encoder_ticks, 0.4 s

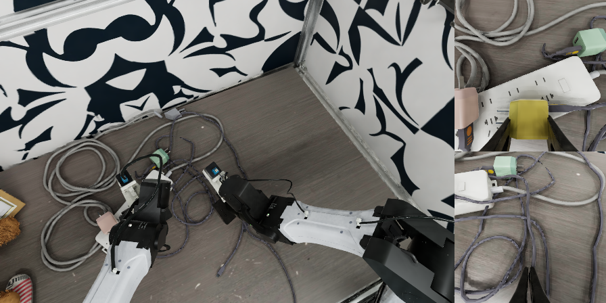R joints 29 106 55 6 10 9, 420 -104 41, 69 20 -70, 28 -96 1, 4. L joints -34 121 89 -29 -25 -35, 465 91 59, 60 12 -79, 15 -99 -4, 42. Camera 164 -9 776, 43 -20 -88, -45 -89 -1
2381,3251,2670,2118,2157,2153,4,1665,3429,3063,1720,1759,1647,42

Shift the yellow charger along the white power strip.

2380,3245,2669,2095,2148,2153,30,1664,3428,3063,1724,1759,1643,0
